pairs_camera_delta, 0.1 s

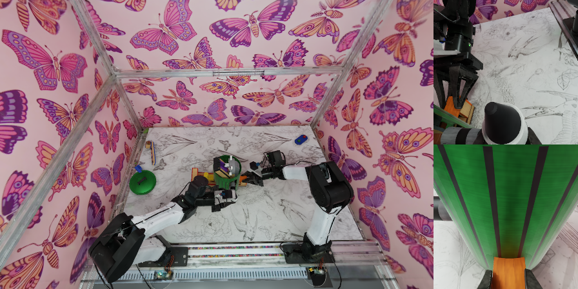R 138 171 916, -92 25 29, -1 -78 62, 28. L 68 234 779, 92 11 39, 7 91 -42, 31. Camera 888, -1 -62 -78

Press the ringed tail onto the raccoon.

R: grip=-28 | L: position x=-1 y=+3 z=+3 rotation rx=-0.8 ry=-0.5 rz=+0.6 grip=-31
